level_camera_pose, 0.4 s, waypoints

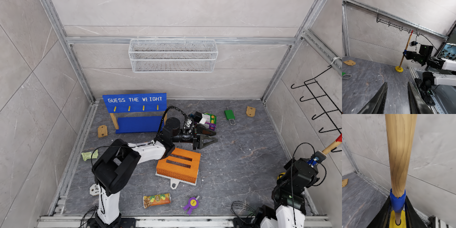R 563 679 314, 84 16 52, 54 -5 -84, 22. L 183 641 414, 100 -4 -5, -6 -29 -95, 38. Camera 891, 1 77 64, 100 -1 0
R641670329584516552554495416022 L546660354600496495494471405038

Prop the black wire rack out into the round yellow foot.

R642669328585512551552499415000 L546660354600496495494471404038
